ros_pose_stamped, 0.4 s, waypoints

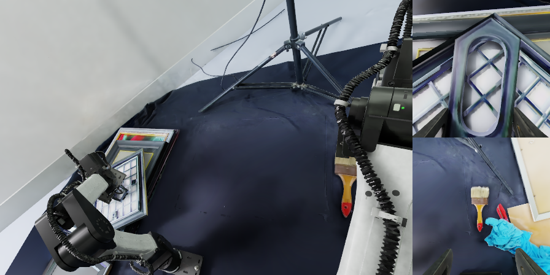R 275 -279 301, 45 1 -90, -8 -100 -5, 72. L 178 545 110, 8 69 -72, 99 -14 -3, 73. Camera 2 -207 746, 48 47 -74, 25 -88 -39
right_pose: {position: {x: 0.2748, y: -0.2793, z: 0.3009}, orientation: {x: -0.972, y: 0.044, z: -0.229, w: 0.013}}
right_gripper: {position: 0.0717}
left_pose: {position: {x: 0.1777, y: 0.5454, z: 0.1095}, orientation: {x: -0.705, y: -0.603, z: -0.271, w: 0.254}}
left_gripper: {position: 0.0728}

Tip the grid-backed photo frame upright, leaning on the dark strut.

right_pose: {position: {x: 0.2751, y: -0.2603, z: 0.2877}, orientation: {x: -0.969, y: 0.092, z: -0.216, w: 0.082}}
right_gripper: {position: 0.0704}
left_pose: {position: {x: 0.1837, y: 0.5671, z: 0.1895}, orientation: {x: -0.673, y: -0.591, z: -0.343, w: 0.282}}
left_gripper: {position: 0.0327}
